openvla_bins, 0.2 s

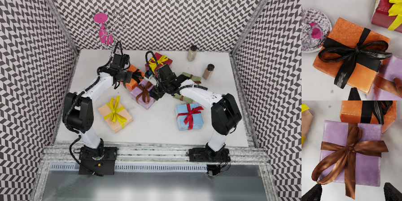R 19 -60 997, -47 9 88, 58 -72 38, 80. L -142 -144 1036, 16 -11 98, 96 24 -13, 0. Camera 1004, 0 -46 -89

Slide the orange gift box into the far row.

128 128 128 128 128 128 218 128 128 131 127 128 128 0
